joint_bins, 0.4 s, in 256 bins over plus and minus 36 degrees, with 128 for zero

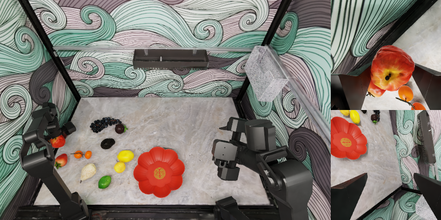R joints 16 51 94 -84 -5 -68, 164 -242 381, 70 29 -65, 71 -19 68, 86. L joints 26 113 90 -59 -15 -18, 345 519 84, 0 29 -96, 70 -68 -21, 60. Camera -128 -56 894, 65 0 -76, -1 -100 0

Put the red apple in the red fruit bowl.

128 128 128 128 128 128 254 128 127 136 118 128 128 57
